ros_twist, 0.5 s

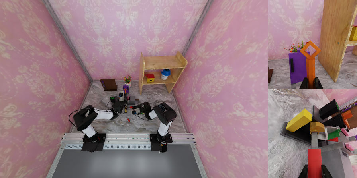R 286 -50 59, 41 83 -37, 67 1 75, 20. L 362 31 216, 97 -25 4, -25 -96 7, 11. Camera -111 -54 898, 62 0 -79, 0 -100 0

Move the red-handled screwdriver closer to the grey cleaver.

right_twist: {linear: {x: -0.004, y: -0.002, z: 0.003}, angular: {x: 0.00, y: 0.42, z: 0.01}}
right_gripper: {position: 0.007}
left_twist: {linear: {x: 0.041, y: 0.087, z: 0.069}, angular: {x: 0.02, y: 0.07, z: 0.13}}
left_gripper: {position: 0.000}
